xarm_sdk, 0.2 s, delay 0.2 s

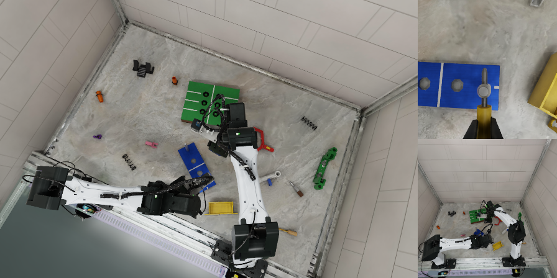R 339 -56 167, 4 44 -90, -100 2 -3, 34. L 171 -64 106, 48 -31 -82, -59 -81 -4, 11. Camera 128 -128 1012, 24 10 -97, 40 -92 0
right.set_servo_cartesian([338.7, -56.0, 167.2, -177.8, 26.1, -90.4])
right.set_gripper_position(303)
left.set_servo_cartesian([171.0, -63.7, 105.9, -177.4, -34.6, -37.7])
left.set_gripper_position(100)

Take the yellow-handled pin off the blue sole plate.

right.set_servo_cartesian([318.7, -2.9, 134.8, -179.6, 28.7, -73.6])
right.set_gripper_position(276)
left.set_servo_cartesian([171.6, -62.6, 104.0, -177.0, -34.0, -37.9])
left.set_gripper_position(0)
